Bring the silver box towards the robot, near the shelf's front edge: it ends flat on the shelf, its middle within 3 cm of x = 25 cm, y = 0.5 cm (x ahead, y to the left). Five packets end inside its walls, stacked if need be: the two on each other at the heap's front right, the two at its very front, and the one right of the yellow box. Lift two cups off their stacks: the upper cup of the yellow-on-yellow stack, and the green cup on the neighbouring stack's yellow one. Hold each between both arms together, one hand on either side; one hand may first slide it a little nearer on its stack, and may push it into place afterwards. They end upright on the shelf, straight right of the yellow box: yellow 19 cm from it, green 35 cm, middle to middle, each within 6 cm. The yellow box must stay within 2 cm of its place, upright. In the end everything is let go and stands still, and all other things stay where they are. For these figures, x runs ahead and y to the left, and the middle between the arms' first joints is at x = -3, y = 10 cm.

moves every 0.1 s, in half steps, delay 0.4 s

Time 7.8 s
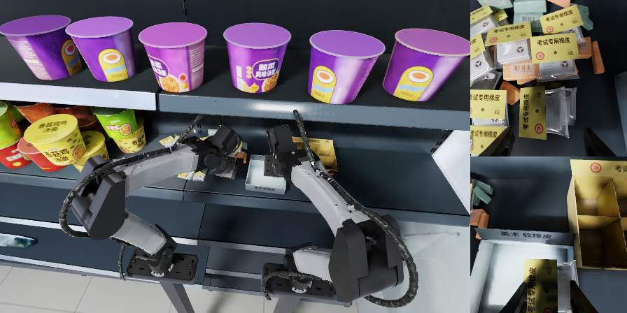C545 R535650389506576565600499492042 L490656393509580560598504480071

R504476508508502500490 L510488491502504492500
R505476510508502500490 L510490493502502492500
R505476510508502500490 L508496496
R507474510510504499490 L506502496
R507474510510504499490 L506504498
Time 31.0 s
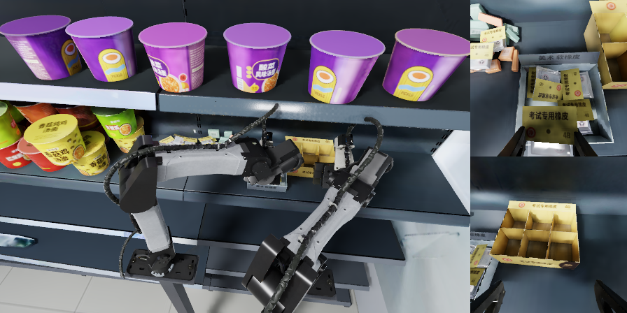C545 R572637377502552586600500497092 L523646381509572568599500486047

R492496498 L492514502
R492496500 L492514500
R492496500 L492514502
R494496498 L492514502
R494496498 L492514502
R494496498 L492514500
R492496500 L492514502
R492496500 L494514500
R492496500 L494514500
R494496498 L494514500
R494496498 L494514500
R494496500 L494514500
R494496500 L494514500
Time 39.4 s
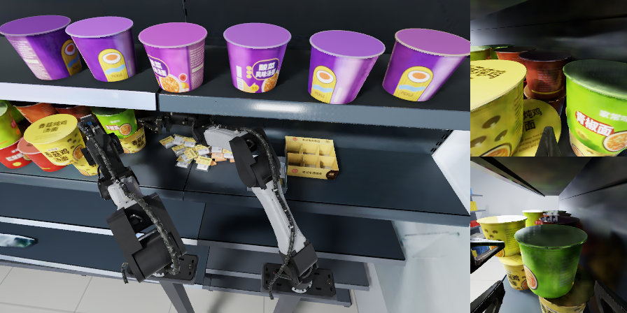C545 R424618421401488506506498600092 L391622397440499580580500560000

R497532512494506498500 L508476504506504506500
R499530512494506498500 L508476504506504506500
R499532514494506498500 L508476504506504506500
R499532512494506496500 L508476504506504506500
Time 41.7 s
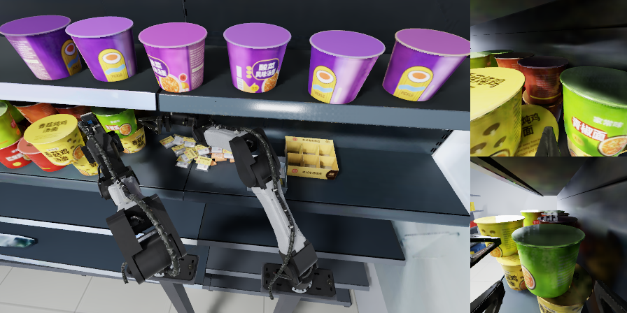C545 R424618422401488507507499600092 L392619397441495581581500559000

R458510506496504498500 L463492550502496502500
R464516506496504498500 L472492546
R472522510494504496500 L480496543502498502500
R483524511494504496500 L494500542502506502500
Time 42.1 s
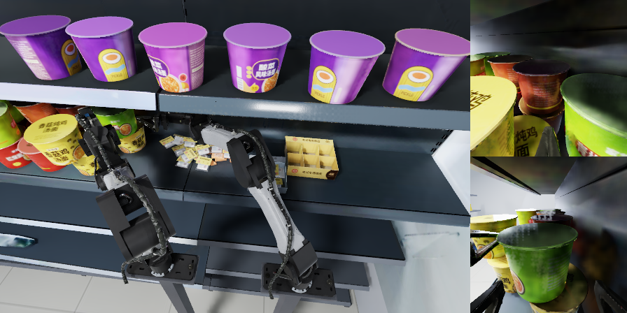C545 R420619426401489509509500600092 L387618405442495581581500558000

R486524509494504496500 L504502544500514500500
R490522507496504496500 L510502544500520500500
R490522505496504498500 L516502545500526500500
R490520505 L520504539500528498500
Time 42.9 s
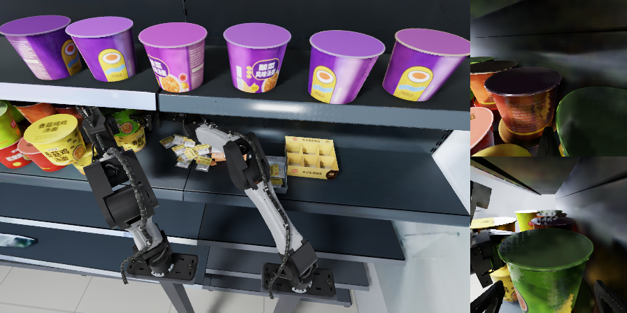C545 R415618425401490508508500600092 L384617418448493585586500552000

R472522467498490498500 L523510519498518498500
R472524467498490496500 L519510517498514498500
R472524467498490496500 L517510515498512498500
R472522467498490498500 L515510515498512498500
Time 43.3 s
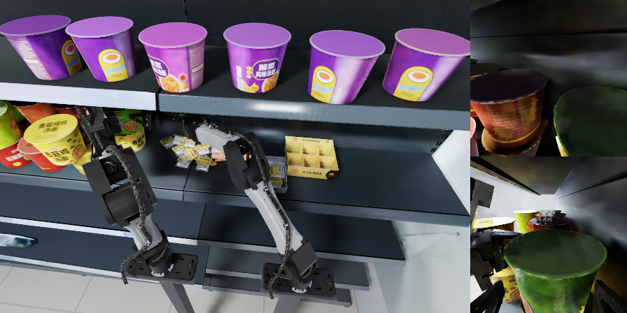C545 R415618426401489509509500600092 L387617421456493590590500544000

R472522467496490498500 L515510515498512498500
R472522467496490498500 L515510515498512498500
R472522467496490498500 L517510515498512498500
R472522467498490498500 L517510515498512498500
R472522467498490498500 L515510513498512500500
R474522469498490498500 L515510513496512500500
R474522467498490498500 L515510513496512500500
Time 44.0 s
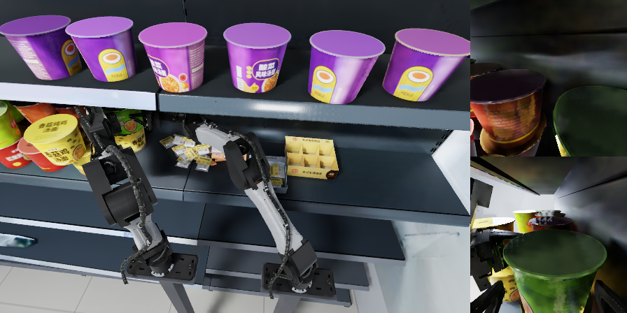C545 R415618426401489510510500600092 L387617421457493590590499543000

R474522467498490498500 L517510513496512498500
R474522469498490498500 L517510513496512498500
R474522469498490498500 L517510513496512498500
R474522469498490498500 L515510513496512498500
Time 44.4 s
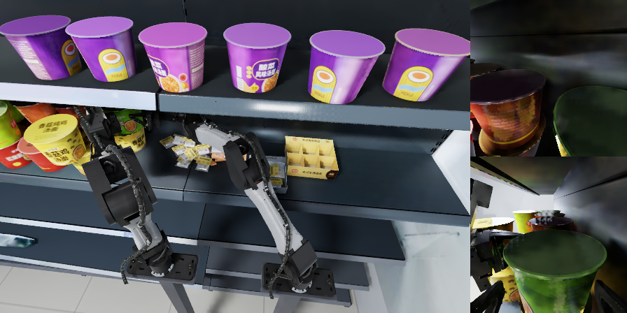C545 R415618426401489510510500600092 L387617421457492590590499543000

R474522469498490498500 L515510513496510498500
R474522467498490498500 L517510513496510498500
R474522469496490496500 L517510513496510500500
R476522471496490496500 L517510513496512500500
R478522471496490496500 L517510515496512498500
R478522471496490496500 L519510515496512498500
R481522473496490496500 L519510515496512498500
R481522473496490496500 L519510515496512500500
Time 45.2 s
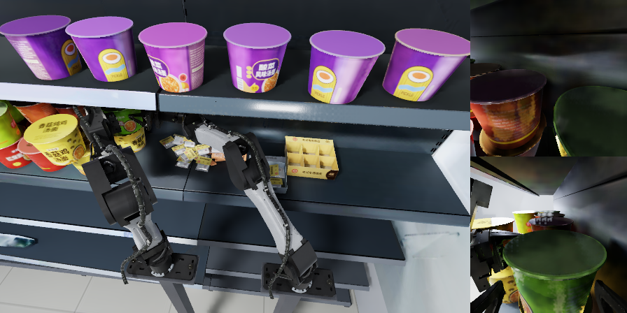C545 R415618426401489510510499599092 L387617421457492590590499543000

R481522473496490496500 L519510515496512500500
R481520473496490496500 L519510515496512498500
R481520473496490496500 L519510515496512498500
R481520473496490496500 L521510517496512498500
R483522475496490496500 L521510517496512500500
R483520475496490496500 L521510517496512500500
R484496469498490502500 L523492511498514500514
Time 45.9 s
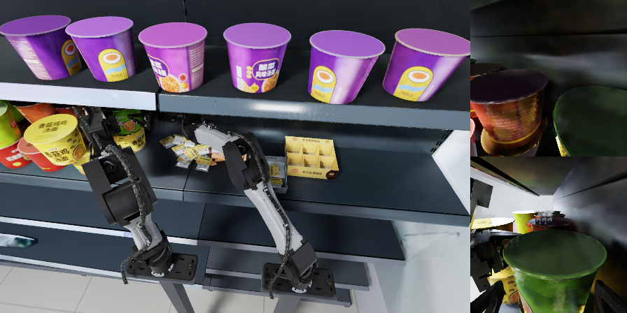C545 R415618426401489510510499599092 L386617421457492590590499543000

R488470463501490510500 L522472505500514500507
R498452456503490516500 L526474497500514498509
R507434452507492520500 L538480490498518498500
R525434443509496522500 L551498481496522496508
R536430434511500521500 L561518477492528494505
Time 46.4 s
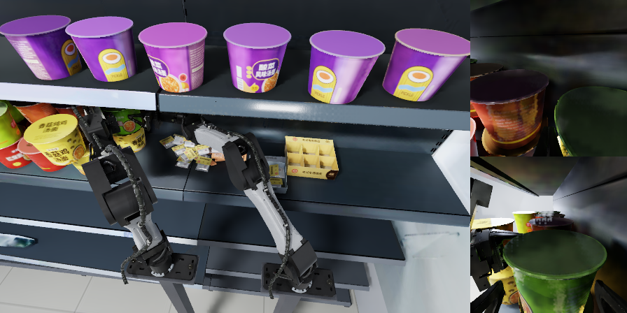C545 R415618425401488511511500599092 L386616420456492590590499544006

R552426423513506519500 L574532470490534495506
R562424419515512521500 L582542469487542491500
R578424422519518519500 L599544475485550491500
R590424427521524519500 L611544480485556491500
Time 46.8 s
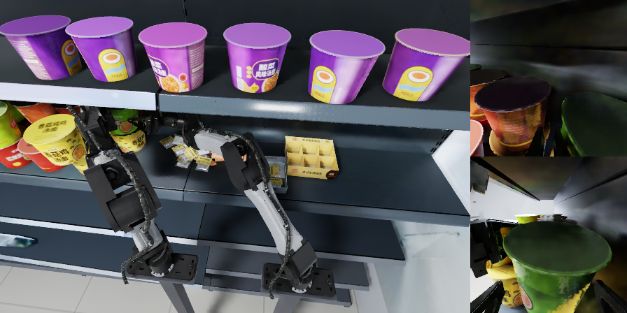C545 R416620422402484511511501599092 L387611417457490590590499543014

R615432448523532515500 L640542494490566497500
R636434465525540515500 L661536505496576502500
R649442474525544513500 L671554515494578500500
R657448481525548511500 L675570517492578498500
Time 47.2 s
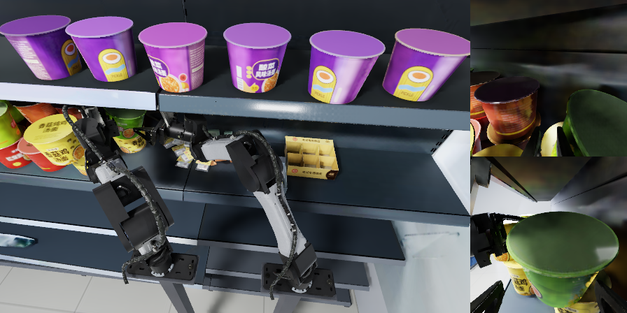C545 R424622411403483517517504598092 L395610410468490594595500532018

R659452485520550503500 L667576515484564495500
R662452489514552497500 L659572513478550493500
R666440493514548495500 L665538513482542497500
R670440495512546493500 L667520511486536503500
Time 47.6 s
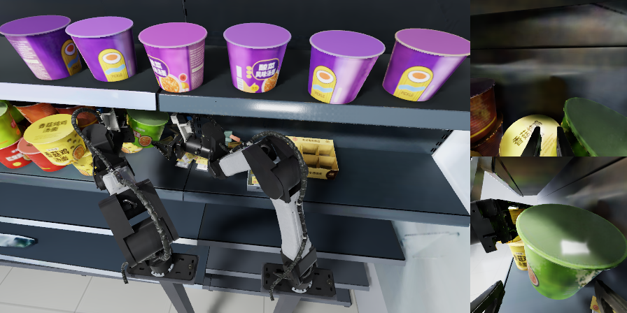C545 R442629403406489533533506594092 L414613411496489599600502504018

R666448489508536492500 L671526517482532503500
R661458479503526490500 L672532525478530505500
R659462477501522490500 L677530522480528505500
R657466473499520490500 L679532518480528507500
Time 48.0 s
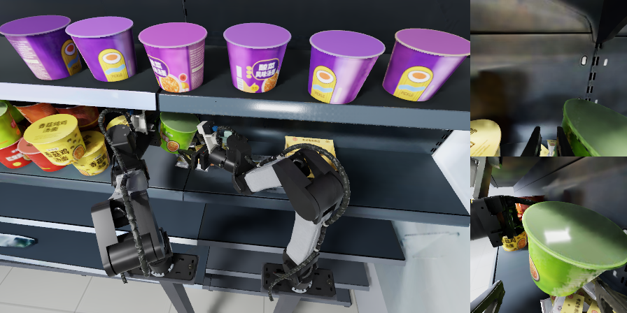C545 R466631398415497553553505585092 L440617414522492597597501478018

R653470470500518492500 L683530508482528507500
R648472466502516492500 L686522504486530507500
R642474464504516494500 L690520496490534509500
R636478463504516494500 L692518492492536508500
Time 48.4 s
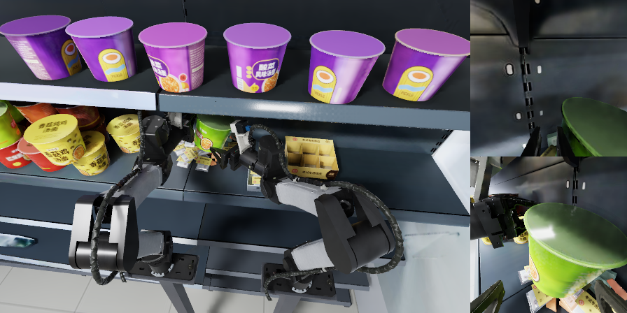C545 R493628396427503568568505573092 L470616417541496591591501459018

R628474457506516494500 L691520482492538508500
R624468451510514491500 L691522474493540510500
R622460451512514491500 L688522464493540510500
R620454453513512489500 L684524458493540510500
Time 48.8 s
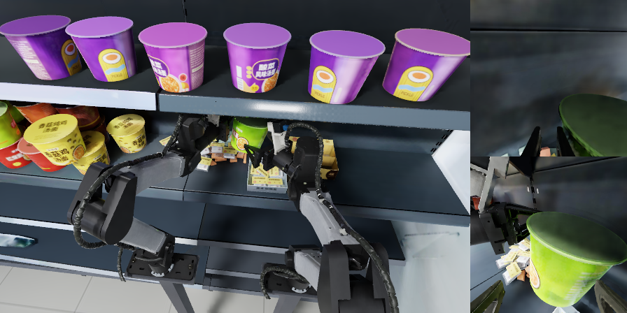C545 R520624393440506579580505560092 L500618418555502583583500445018

R622454451511512487500 L686530452493538512500
R621456447513512485500 L687534448491538515500
R629466445511516487500 L687538444491536515500
R641486444504524492500 L672542457491528517500
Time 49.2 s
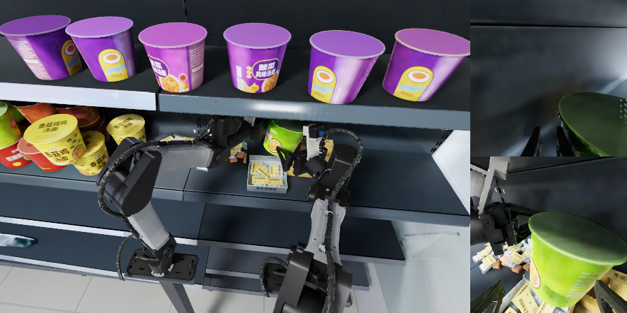C545 R545624388455508589589506545092 L530618416569505572572500431018

R649492444502528494500 L660546465491522519500
R649490444502528494500 L655550470491518519500
R637500446502528494500 L640554468491514521500
R623504445500526494500 L628560467491510521500
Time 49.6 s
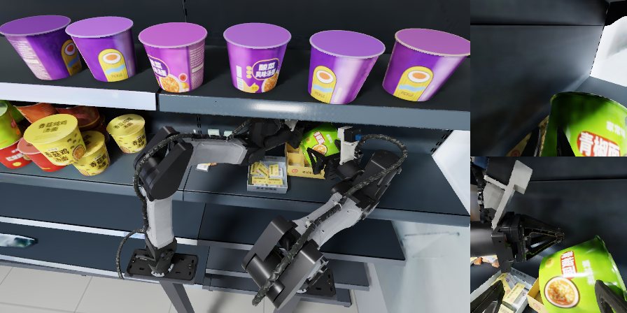C545 R566620382464505593593501536092 L563619406584507554554500416018

R613508448498526494500 L616576468491508525500
R613510448496526494500 L611588472491506527500
R607524450492528494500 L597592481491506525500
R600536453486528495500 L585590483493508522500
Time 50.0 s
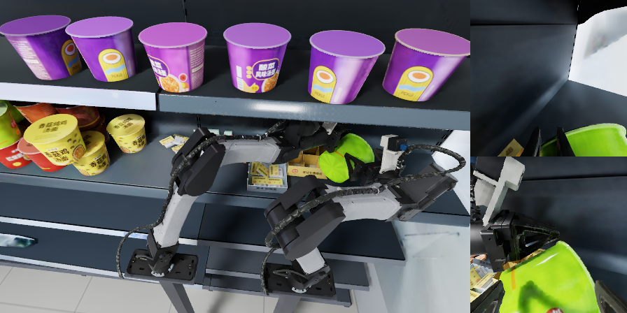C545 R592621376477506597597503523092 L589618399590509542542499409018

R578556462484526493500 L564592493495506520500
R564568468483524491500 L548592495497506518500
R543574474484520497500 L526586503497504516500
R533580474482520507500 L516576505499504512500
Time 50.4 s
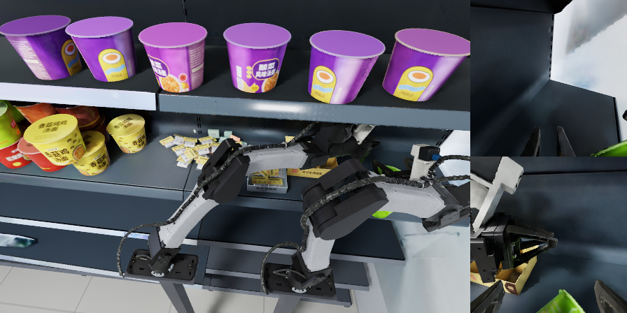C545 R610624371487507599599501513092 L610623391593514533533499406018

R523574475483518519500 L508560508499502510500
R519578475481520525500 L504548508500500508500
R519576477479520527500 L503538510500498508500
R517576477477520527500 L501534512500498508500
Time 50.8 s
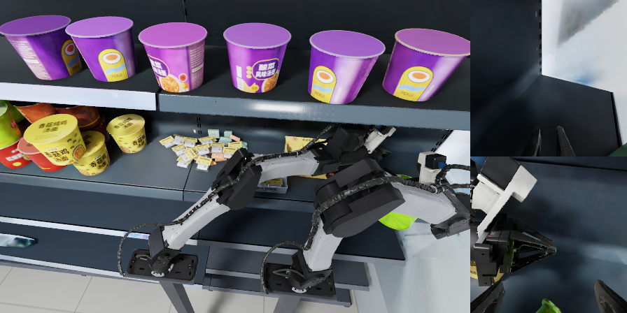C545 R617627369492508599599489509092 L618632388594518529529499404018

R519578477476520531500 L501534512500498506500
R519578477476520531500 L501536512500498508500
R517576477476520531500 L501536512500498508500
R517576477476522531500 L501536512500498508500
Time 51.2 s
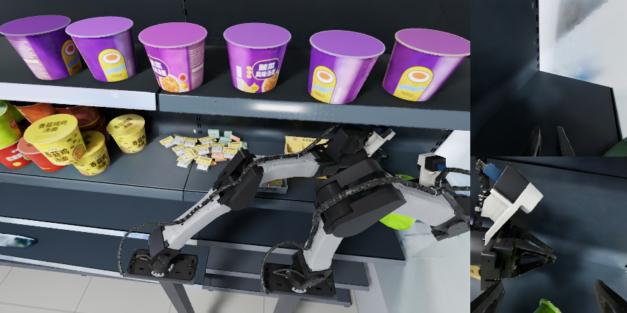C545 R617627369491506599598485510092 L618634388594519527528498404018

R517576477476522531500 L501536512500498508500
R517576477476522531500 L501536512500496508500
R517576477476522531500 L501536514502496508500
R517576477476522533500 L501534512500496508500
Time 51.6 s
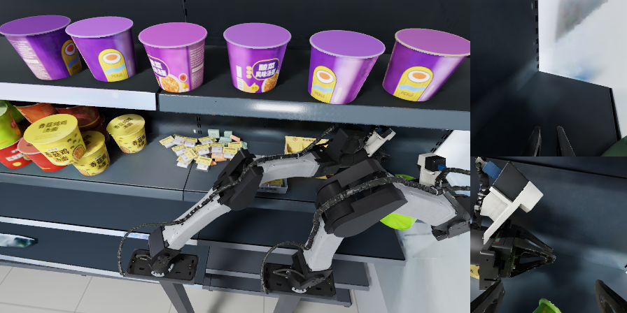C545 R618627369491506599598484510092 L618634388594519527528498404018

R517576477476522533500 L499528512500496506500
R517576477476522533500 L499524512500496506500
R515576477476522533500 L499524512500496506500
R515576477476522531500 L499524512500496506500
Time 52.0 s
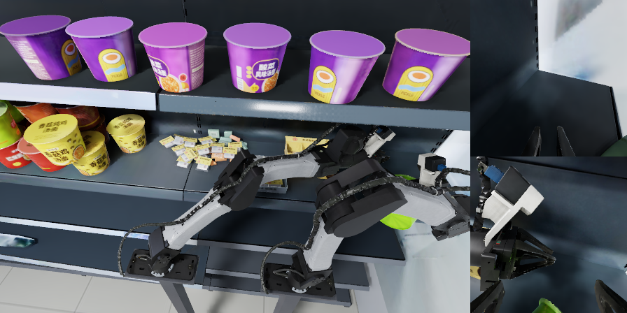C545 R618627369491506599598484510092 L618635388594519527528499404018

R515576477476522531500 L499524512500496506500
R517576477476522533500 L499526512500496506500
R517576477476522533500 L497524510500496506500
R517576477476522533500 L496518508
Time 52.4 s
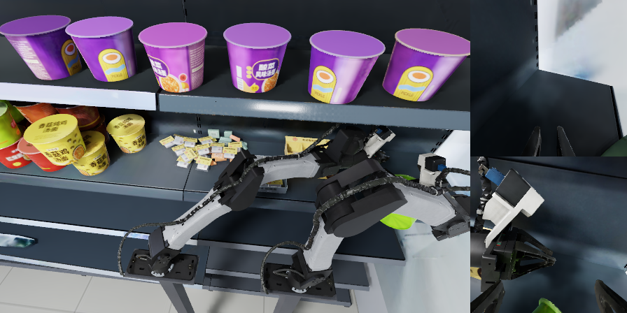C545 R618627369491506599598484510092 L619635388594519527528499404018

R517576477476522533500 L496512508
R517576477476522533500 L496510508
R517576477476522533500 L496510508
R517576477476522533500 L496510508
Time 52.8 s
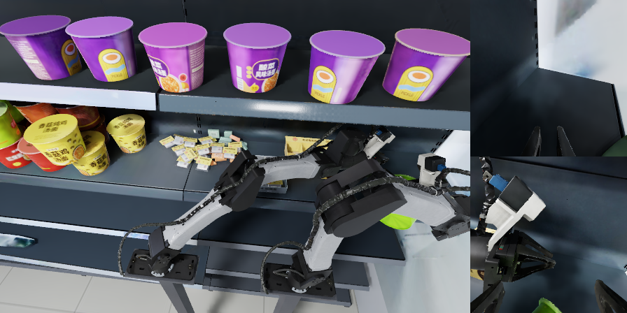C545 R618627369491506599598484510092 L619637388594521527527499404018

R517576477476522533500 L496510508
R517576477476522533500 L496510508
R517576477476522533500 L497510510
R517574479478520529500 L481474519503494488495
R519572483479518527500 L467438528507490474495
R522568491481516521500 L441424529506486470484
R526564501483516517500 L421384528508482464486
R530562504483518517500 L402360511506484472500
R536558506483522521500 L392358496505486482500
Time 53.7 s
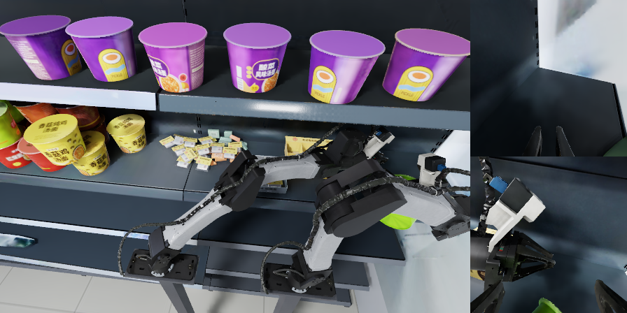C545 R618627369491506599598484510093 L618639389594521527528500404015

R544564508482524529500 L385384484500488494500
R550572507482526533500 L385420482496490504500
R553576509482526535500 L397446484494490506500
R553578509482526535500 L407468487494490508500
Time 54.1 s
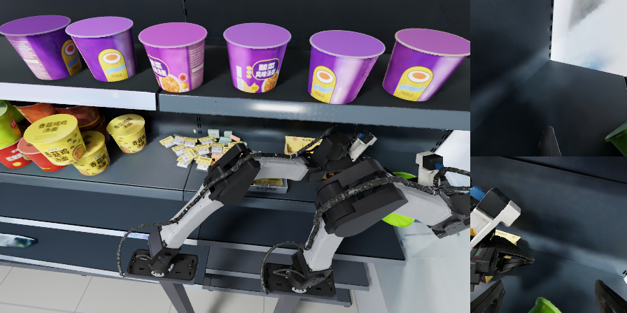C545 R618627371489505599597479512093 L607640392592519534535499406000

R555574509484526533500 L433476492496492504500
R557572509484528531500 L454476495496494500500
R558568507484528529500 L479470491500500496500
R560564507484528529500 L495466484504506494500
